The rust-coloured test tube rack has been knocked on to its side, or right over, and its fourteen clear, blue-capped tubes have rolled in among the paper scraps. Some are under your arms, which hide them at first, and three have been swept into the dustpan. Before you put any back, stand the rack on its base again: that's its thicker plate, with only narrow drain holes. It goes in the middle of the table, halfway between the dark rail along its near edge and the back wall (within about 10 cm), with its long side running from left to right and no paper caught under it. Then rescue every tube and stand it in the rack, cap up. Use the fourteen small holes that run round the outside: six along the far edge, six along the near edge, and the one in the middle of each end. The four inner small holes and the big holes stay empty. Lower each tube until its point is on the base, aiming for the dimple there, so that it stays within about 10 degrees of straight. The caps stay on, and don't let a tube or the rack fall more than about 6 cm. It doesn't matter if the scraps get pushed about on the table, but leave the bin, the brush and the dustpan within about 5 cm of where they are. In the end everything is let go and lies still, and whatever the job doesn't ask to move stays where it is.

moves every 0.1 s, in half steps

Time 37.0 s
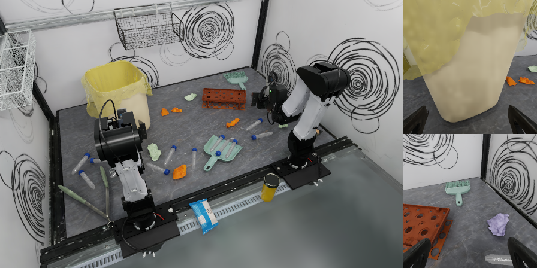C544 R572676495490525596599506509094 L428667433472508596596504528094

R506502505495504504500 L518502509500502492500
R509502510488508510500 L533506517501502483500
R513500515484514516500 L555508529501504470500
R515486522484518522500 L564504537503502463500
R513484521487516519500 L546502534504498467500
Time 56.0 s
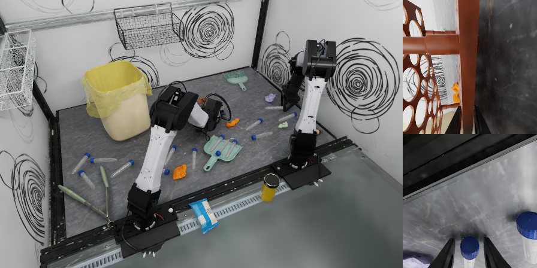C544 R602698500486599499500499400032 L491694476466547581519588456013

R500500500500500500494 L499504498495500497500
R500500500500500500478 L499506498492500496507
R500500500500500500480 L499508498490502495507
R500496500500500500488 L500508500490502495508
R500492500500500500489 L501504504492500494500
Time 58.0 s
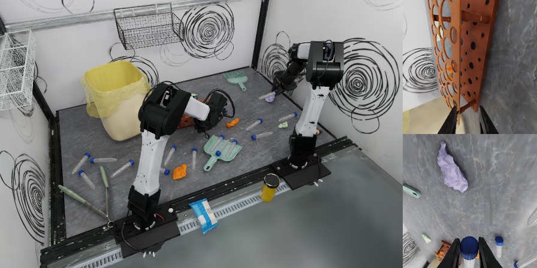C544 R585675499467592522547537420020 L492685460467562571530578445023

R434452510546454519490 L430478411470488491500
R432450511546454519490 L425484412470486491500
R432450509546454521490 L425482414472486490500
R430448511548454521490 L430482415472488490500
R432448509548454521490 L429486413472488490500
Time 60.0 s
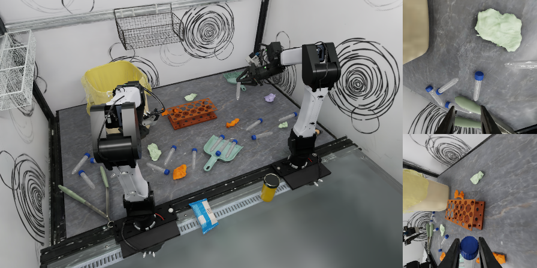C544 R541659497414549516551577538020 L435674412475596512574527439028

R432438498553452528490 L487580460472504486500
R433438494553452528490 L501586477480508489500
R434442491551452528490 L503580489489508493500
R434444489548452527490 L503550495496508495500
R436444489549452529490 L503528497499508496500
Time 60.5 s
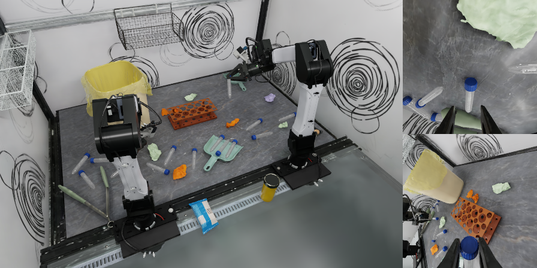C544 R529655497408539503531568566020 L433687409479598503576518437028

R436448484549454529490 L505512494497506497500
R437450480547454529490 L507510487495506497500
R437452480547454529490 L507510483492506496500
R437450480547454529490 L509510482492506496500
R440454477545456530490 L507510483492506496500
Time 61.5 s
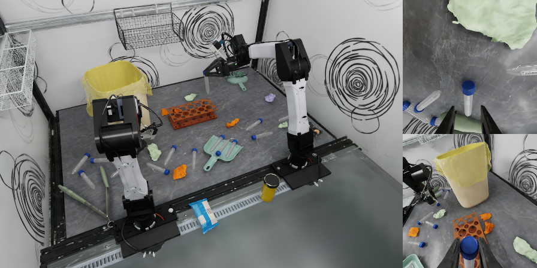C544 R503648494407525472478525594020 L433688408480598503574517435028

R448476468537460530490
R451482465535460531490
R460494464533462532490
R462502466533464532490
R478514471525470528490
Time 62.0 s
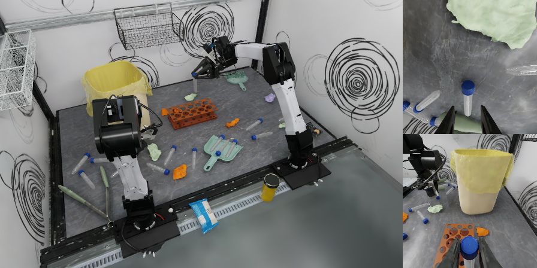C544 R492650492412523458456497590020 L433689408480598502574516435028

R490518476515476522490
R500512481508482518490
R504506486500488515490
R504500486493490513490
R503496489491492511490
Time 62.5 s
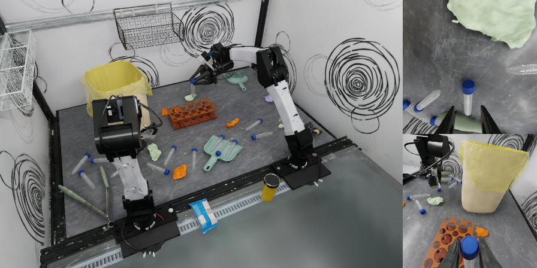C544 R491657491415523453449487585020 L433688408480598503574517435028

R501496491488494510490
R501496491486496509490
R501496491486496509490
R501494491486496509490
R503494491486496509490
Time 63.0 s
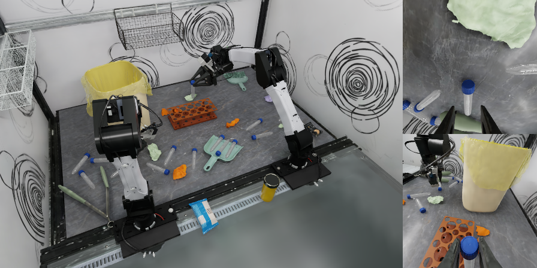C544 R490659491415523452449488585020 L433688408480598503574517435028

R503492491486496509490
R503488491488496508490
R503488491488496508490
R501486491488496508490
R502486493490498509490
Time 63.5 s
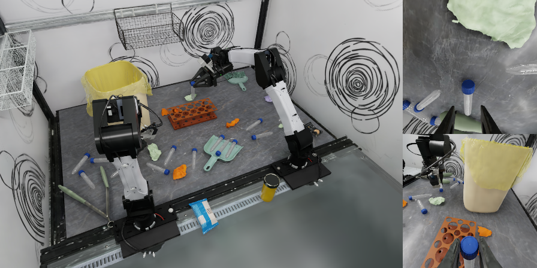C544 R491659490416521451448490585020 L433688408480598503574517435028

R501484496494498508490
R501490497495500504490
R502490499
R502492499
R502494499
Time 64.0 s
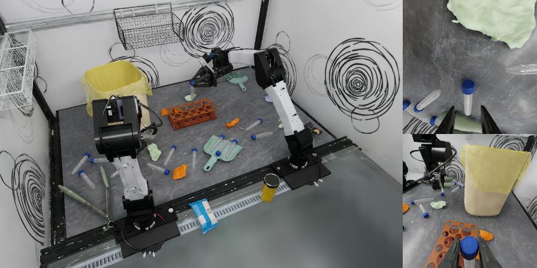C544 R490659490415517449448492585020 L433688408480598503574517435028

R502494499
R502490499
R502490499
R502488499
R502486499
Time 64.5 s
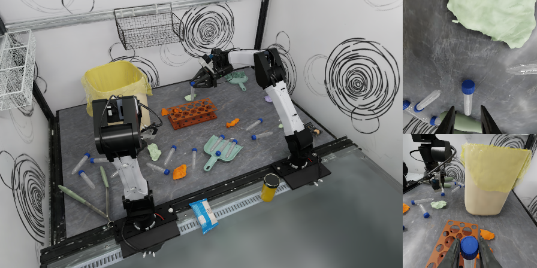C544 R491659489415517450448493585020 L433688408480598503574517435028

R502488499
R500494500
hold
R501506502
R501506502
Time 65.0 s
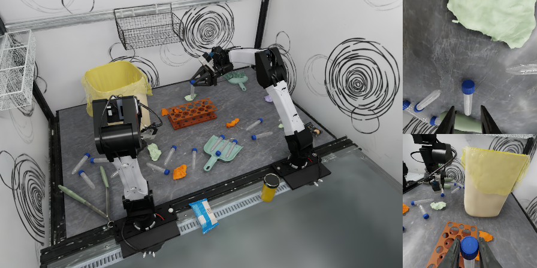C544 R491657489415517450448491585020 L433688408480598503574517435028

R501506502
R501506502
R501506502
R499506503
R499506503
R499506503
R499504503
R499504503
R497514505497500499490 L496518499
R496524508497500497490 L491536497
R495534510494502494490 L488550502
R495546512491502492490 L488554510
R495546510491502492490 L493546517
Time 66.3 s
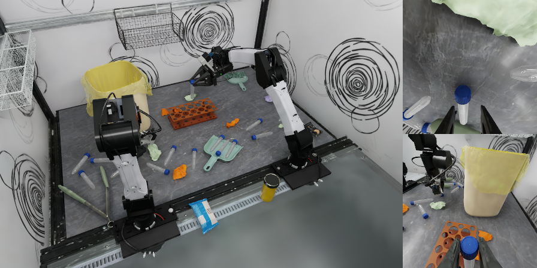C544 R490658490415517450448492585020 L432695406481598501575515435028

R496540508492502494490 L494536521
R495540506492500494490 L495522518
R497542505492500494490 L497518511
R497552505489500493490 L498512507
R495556506489500493490 L499510504
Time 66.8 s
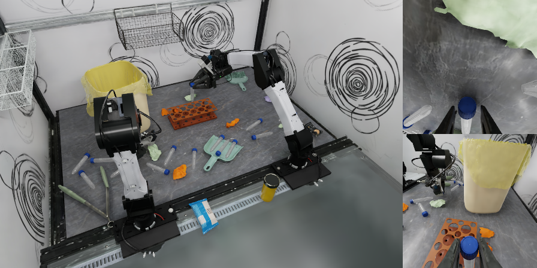C544 R490662491415518450448495585020 L431697408480598503575517436028

R495562506491500492490 L501510502
R496568508492500494490 L501510502
R496570508492500494490 L501510502
R496568508492500496490 L501506502
R496560508495500497490 L501502502498502501480
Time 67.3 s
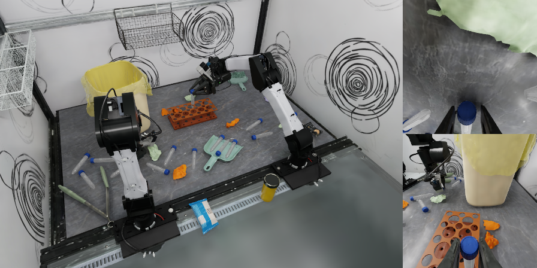C544 R490671491416518449448502586020 L431699408480598502574517435024

R495552506497500497490 L500500500500502500480
R497540505 L500496500500502500488
R497530503 L502490499500500500488
R497526505497500499514 L503472497500500500488
R497524503498500501511 L506454494
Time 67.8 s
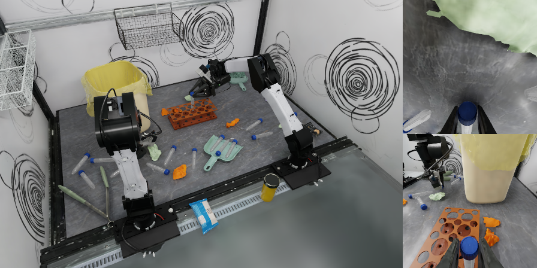C544 R489674491416518449448503586026 L432698408480598502574516434020

R499524503498500501508 L511424495505500496490
R499524503 L516400503513498494490
R500524500 L514410506515498495490
R505494503 L526418515519498488490
R510458505 L539428524524496482490
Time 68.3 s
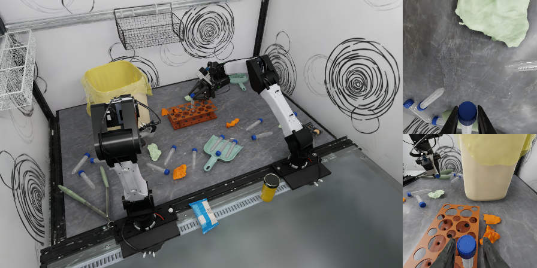C544 R489677492416518448448503585031 L434685409484598509574518435020

R521424508503502497500 L547430542531496478490
R534408508504504492500 L549428558537494478490
R537426503501504489500 L543442551532494482490
R550436491510506478500 L546444559533494479490
R561444479517506467500 L549442571537494478490
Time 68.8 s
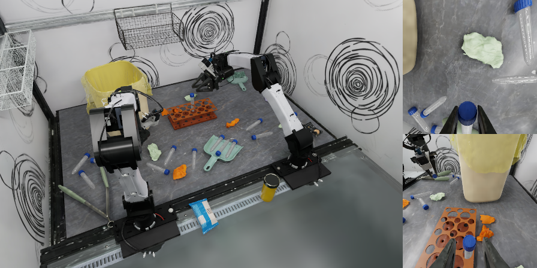C544 R494668495416524451451505587031 L441678415495597522577518439020

R553450475516504470500 L539444565534494483490
R557450468521504468500 L542438575540494481490
R563464459522504462500 L546434582542494481490
R555478462517504467500 L540438574538494482490
R558478463523502466500 L545432582542494481490
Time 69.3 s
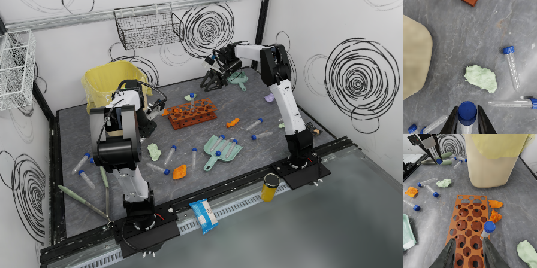C544 R504664489422545456453506588031 L449673424505593536580518443020

R565484459524502461500 L546430588543494478490
R558486463518502465500 L541434579540496481490
R562484458520504464500 L546428586544496480490
R568488449524504461500 L547426590545494477490
R560492456518504465500 L542432581540496481490
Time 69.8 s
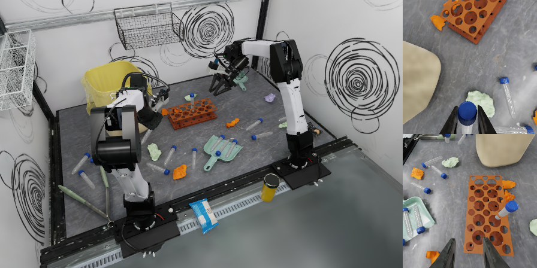C544 R515665482434565462456508590031 L456668434513585551583519448020

R558488459522502464500 L544430587542496479490
R561494454524502461500 L548426594543496476490
R556500451518502465500 L543428585542496479490
R560496452522502464505 L547420590545496477490
R565496453524504461505 L549414596549496474490
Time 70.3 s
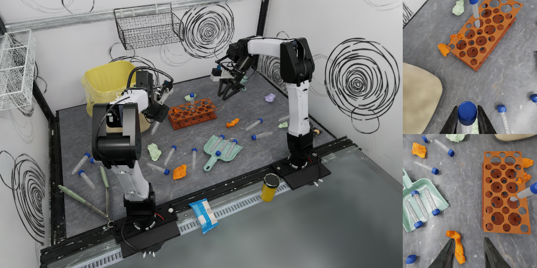C544 R524666474449581470458507590033 L463664445520575564586518453020

R558498457521504466500 L543422585543498478490
R562498456522504464500 L544420589545498476490
R569502453523504459500 L548410592549498474490
R560504458520504464500 L543414583543498478490
R566504456522504462500 L546410586547498477490
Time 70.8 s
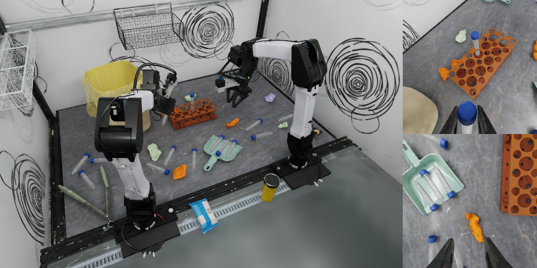C544 R534667465468592479459506591035 L470661456526562574589515457020

R573506452523506459500 L546402593550498474490
R565506459520506464500 L540404582547498477490
R570506457522506462500 L541400586551500476490
R577508457525506459500 L543392589555500475490
R568510462520506464500 L537398579549500476490
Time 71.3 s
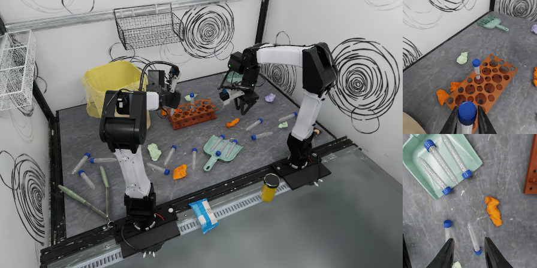C544 R544670455489599489461505592035 L475658468530547583591511460020

R572512461522506462500 L534398582551500476490
R576516462524508457500 L531396585556500472490
R565514467520506464500 L527400573551502476490
R563522472522506462500 L526412569553502475490
R561528479524506463500 L525412568555504475490
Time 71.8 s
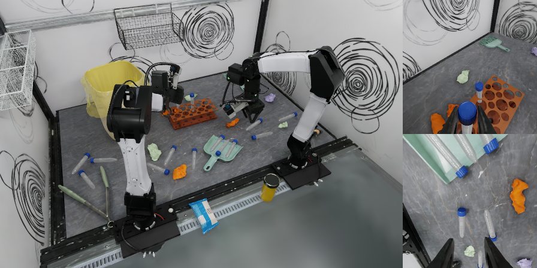C544 R553675448510599499462505593035 L478657479533531589593507463020

R553526481521504468500 L525412559552504478490
R538528494520504477500 L523428545546504479490
R525524507519506486500 L518432532545504482490
R519530507517504488500 L517438526543504482490
R516524505513502490500 L517448520535504485490
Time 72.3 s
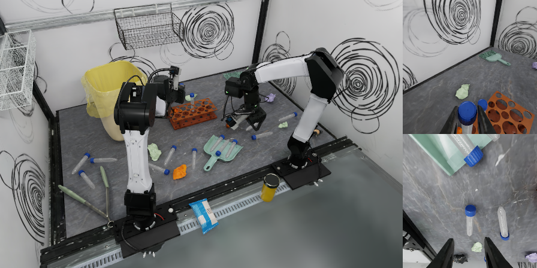C544 R557681445522597505464503593035 L479659486535517592593504464020

R513522507510502493500 L514454512528504489490
R513520507508500493500 L513456507522504491490
R514520504506500494500 L512462505519502494490
R513520502505500494500 L512470505515502495490
R513520502505500494500 L512478505513502496490
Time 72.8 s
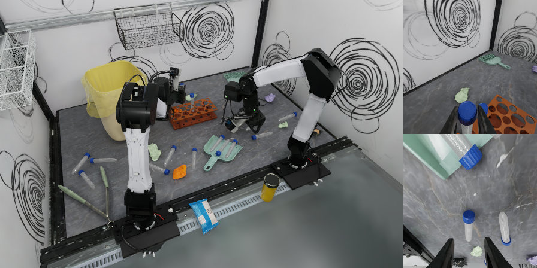C544 R557685446523597507465502594035 L480659487535513593593503464020

R513520502505500494500 L510480505511502496490
R515516502505500494500 L512476505513502496490
R515510502505500494500 L511468503513502496490
R513504502505500494500 L511464503515502495490
R515502502505500494500 L511462503515502495490
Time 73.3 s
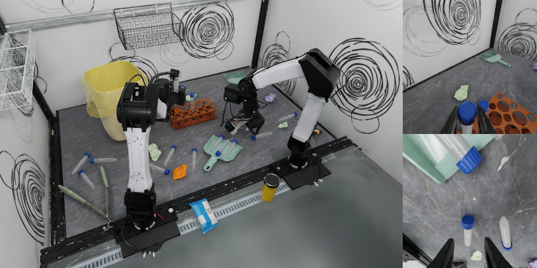C544 R557688446522597507465501594035 L480662487535515592593503464020

R517500501505500494500 L511462503515502495490
R515500500505500494500 L511462503515502495490
R509498501 L509466503513502496490
R504496501 L507472502511502496490
R502496499 L503480501508500498490
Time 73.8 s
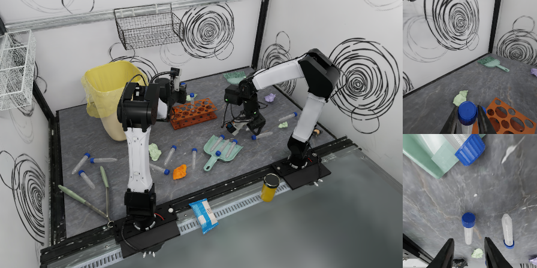C544 R559688446525596509465501594035 L481658488536509593593503463020

R501496497 L501488502
R499496498 L501494502
R501496497
hold
hold
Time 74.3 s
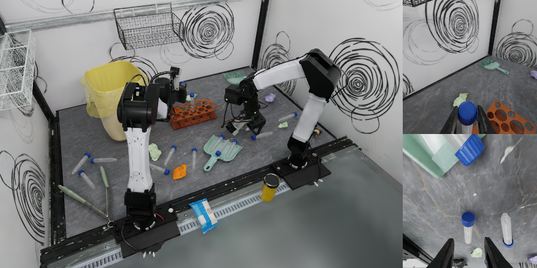C544 R559688446524597509465500594035 L481657488536507593593503463020

hold
hold
hold
hold
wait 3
R502518499 L501508502498500501490
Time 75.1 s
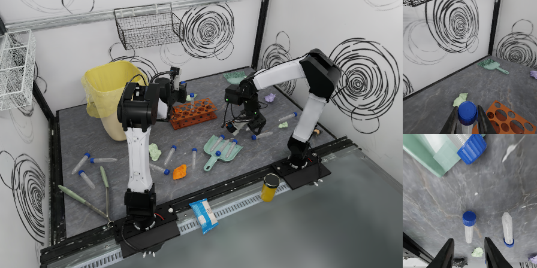C544 R559688446525596509465500594035 L481657488536507593593503463020

R506536500498498501500 L501518502496500499490
R503550503 L501528504491500499490
R492554509 L501534504491500499490
R483546512 L501526502493500498490
R483540512 L501514502
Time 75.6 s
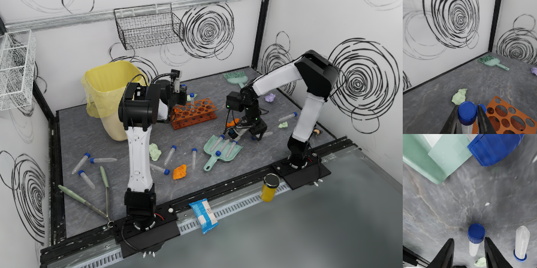C544 R561695445526596509465501594035 L481661488536510593593501463020

R485526511 L501514502496500499490
R488520508 L501520502
R490514507499500503495 L501530504494500500490
R492512507499500503495 L499536504494500500490
R494512506498500501494 L499542504494500500490
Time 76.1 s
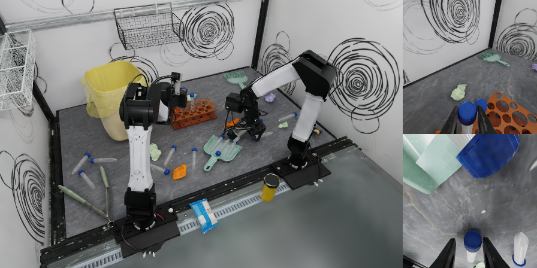C544 R560696445525596509465500594030 L481666488536514592593500463020

R493512504 L500546506
R495510504498498501478 L500544506498500501490
R495504504499498503480 L500538506500500500490
R497496503501500502488 L499524504
R497490503501500502488 L499514504504498499490
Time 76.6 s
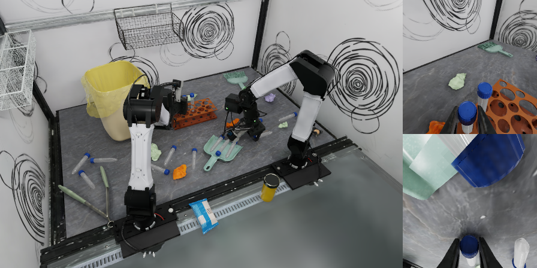C544 R560698446526596509464501593021 L482676489536518591593499463020

R497470503501500502488 L499504504
R496452501
R493424504499500509490 L499500503502500499514
R491402505498500513490 L498500501502500499510
R496414499496498514490 L499502503502500499508
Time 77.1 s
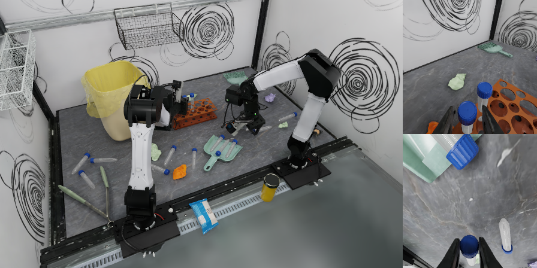C544 R558688448520597510465498594021 L482677489536517591593499463031

R486420502491496519490
R479428507485496526490
R460424521484494534490 L494472495
R446424527486492542490 L493446490
R439430525486490544490 L490422476497498503500
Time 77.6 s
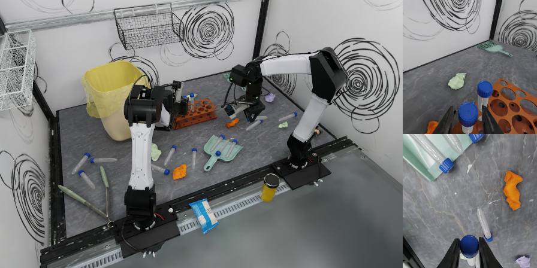C544 R552676454502600504465497594021 L482676489536518591593499463030

R438438523486490542490 L490400461493498504500
R448454514487492533490 L489414459491498505500
R443458518485492534490 L486456442474498510500
R436456524485492538490 L484506423452496515500
R446460521489494533490 L485532431454496514500
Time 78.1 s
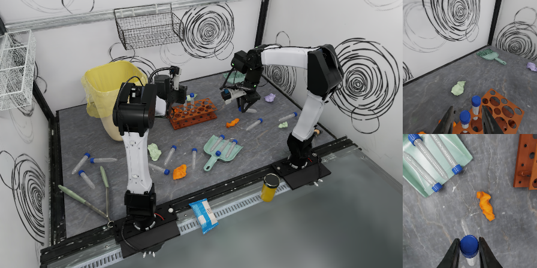C544 R543669460482598497463496593021 L480658482535523591593499464030

R441456525490492537490 L484536423451496517500
R433450527490492541490 L482546416446498521500
R440456523492494534490 L488546426453498517500
R437454528491494538490 L490536419453500519500
R432450530490494541490 L490534415450500520500
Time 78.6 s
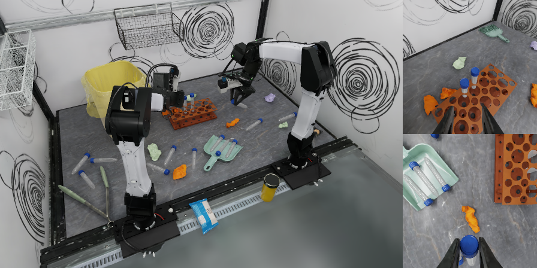C544 R535664466465593491462495592021 L478662472530548583595497468030

R419440542488494550490 L489532403444500522500
R416436547487494552490 L485522398442500522500
R415436543488492554490 L483526392440502523506
R413434544488490556490 L483534386438502523506
R414434541488490556490 L481540380436502524500
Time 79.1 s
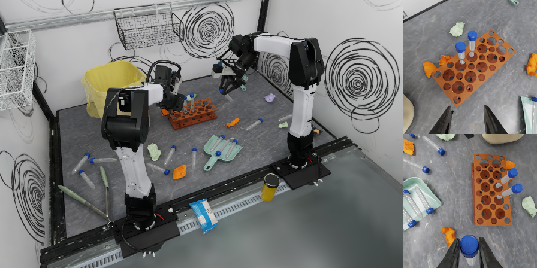C544 R522658476443580483462493592021 L477666458523573564595498469036

R415432543487490559490 L482542376434502525500
R419432542487492559490 L480536376434502525500
R421432541487490559490 L478536377434502525500
R423436541487490559490 L479544379434502523500
R425438542487490559490 L477556379430502524500
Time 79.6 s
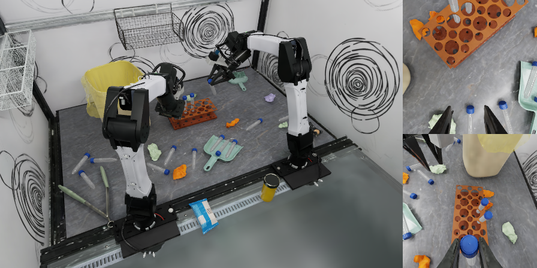C544 R509653486424560475461489591021 L475670444514591539595499470036

R432450538484490557490 L479568387428500525500
R440456536484488557490 L480568395430500524500
R457458522489490545490 L482546416447500517500
R467472516491492538490 L482542430458500513500
R476478510491492532490 L485536444468498510500
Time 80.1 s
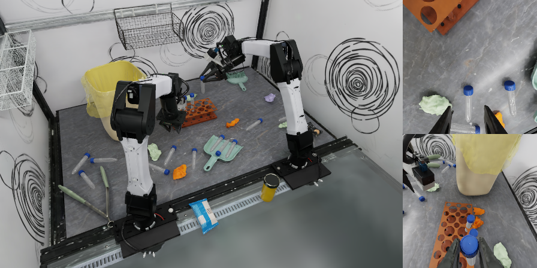C544 R501653492414540469461486591021 L474680435505599513595499469036

R481492506491492530490 L488538454471498509500
R486502502488492523490 L488532455475498508500
R489506499488494514490 L491528457479500507500
R491498499491496511490 L491524459481500506500
R493496498490496509490 L491528457481500506500
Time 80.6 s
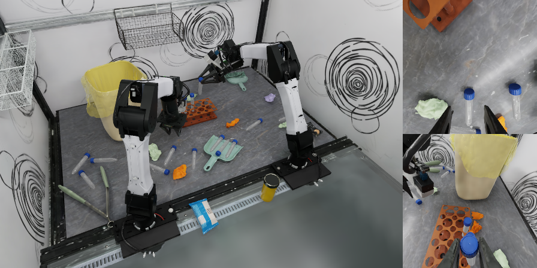C544 R500657494412533467460486591020 L474684435504599510595499469036

R493498498490496507490 L490534455481500506500
R493504498487496506490 L490536453479500507500
R493504498489496505490 L490536453479500507500
R495494497492496507490 L490532453480500504500
R494484495492496509490 L491526450480500504500
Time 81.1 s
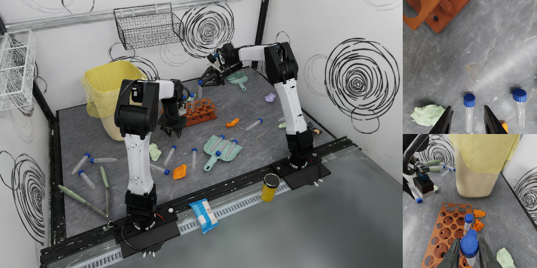C544 R499661494412533465460490591020 L474687435503599510595500469036

R494478495494498508490 L491520450480500504500
R494478495495498510490 L490516453480500504500
R494478495495496510490 L491516450478500505500
R496478495494496508490 L490516449478500505500
R496480495496498508490 L490514453480500504500
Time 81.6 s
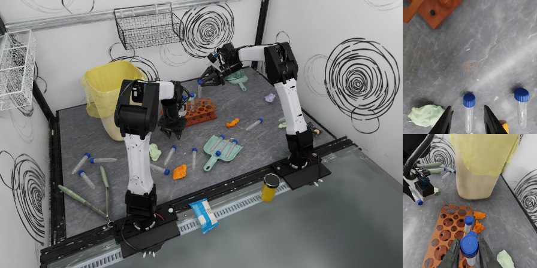C544 R499660494412531464460490591020 L474688433503600508595500469036

R497484497497498505490 L492510461485500505500
R497488499 L494504475489500504500
R498492501 L496500487494500502500
R498494501 L498500494
R499496503
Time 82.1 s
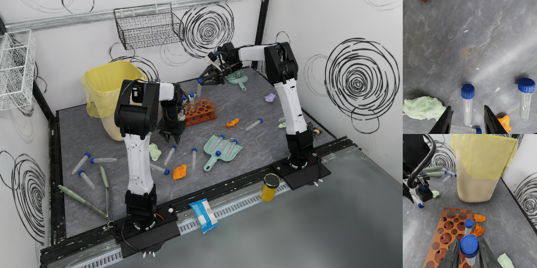C544 R499658493411528463459490591020 L473689429502600502595499469036

hold
hold
hold
hold
hold
R501512502494502495490 L500518500500496500500
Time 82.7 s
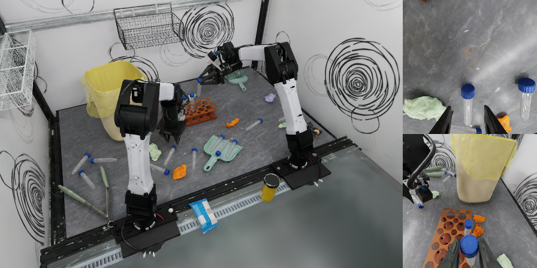C544 R499658494411528463459490591020 L473690429502600502595499469036

R501522504490504495490 L499534496500494500500
R501530504485504492490 L499548498502494499500
R500538506482504491490 L501552504
R502536506485504492490 L502540512
R501524504490504495490 L503530518506498500500
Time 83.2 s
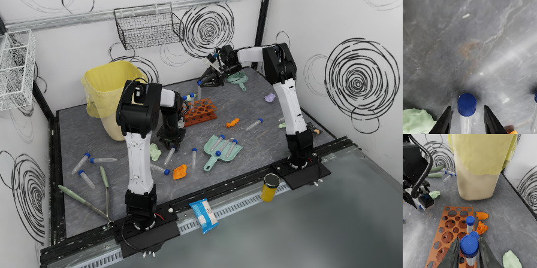C544 R499662494412529463460498592020 L472698427501600500596499472036

R503510503495502497490 L503516518506498500500
R503508501 L502510514
R503508501 L501504510
R503508501 L502504506
R503508501 L501504504
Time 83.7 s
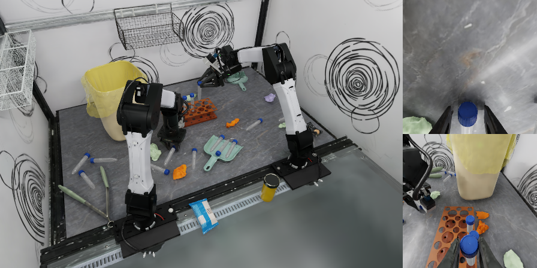C544 R499662494412529463461499592020 L472699428501600502596500472036

R501516502497500497490 L501504504502500499494
R501524502494500495490 L501504504502500499494
R499534503494500495490 L501502502502500499493
R499536503494500495490
R497540505 L500500500500500500479
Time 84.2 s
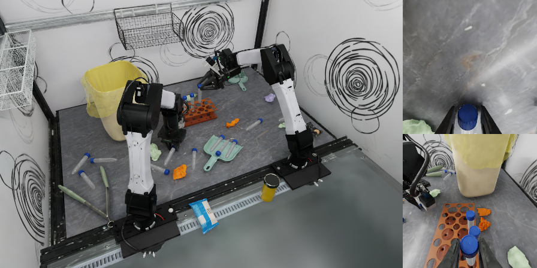C544 R499667494412529462461503592020 L472699429501600502596500472024

R497548505494500495490 L501500502500500500481
R495552506494500495490 L501494502500500500488
R497554503494500495490 L501490502500500500488
R497544503 L500468500500500500489
R497534503497500499490 L500450500
